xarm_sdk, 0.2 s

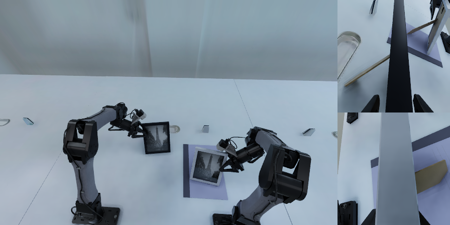R 216 -259 117, -17 74 -66, 89 -17 -42, 44. L 380 135 129, -8 -88 -47, -89 -15 42, 45. Camera -105 -30 828, 68 5 -73, 5 -100 -1
right.set_servo_cartesian([215.8, -258.7, 117.2, -147.4, -38.9, 57.6])
right.set_gripper_position(407)
left.set_servo_cartesian([380.3, 134.5, 129.5, 137.7, -51.0, -45.5])
left.set_gripper_position(414)

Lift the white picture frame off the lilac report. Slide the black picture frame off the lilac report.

right.set_servo_cartesian([216.0, -258.9, 117.4, -147.5, -38.9, 57.6])
right.set_gripper_position(365)
left.set_servo_cartesian([380.3, 134.5, 129.5, 137.8, -50.9, -45.6])
left.set_gripper_position(362)
